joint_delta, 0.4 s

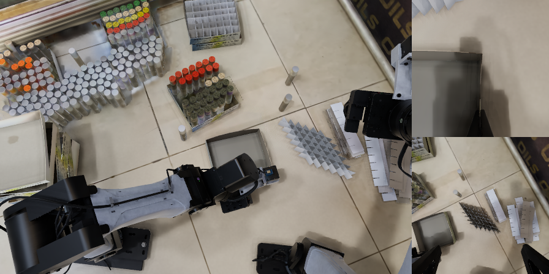R joints -12 75 97 -83 -6 -11, 272 -273 311, 49 0 -87, 0 -100 0, 95. L joints -61 90 41 -8 6 7, 160 -90 36, 18 -52 -83, -94 -34 1, 3. Camera 35 -3 810, 30 3 -95, 11 -99 0

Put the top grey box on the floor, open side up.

R500500500500500500501 L498506490519492502519
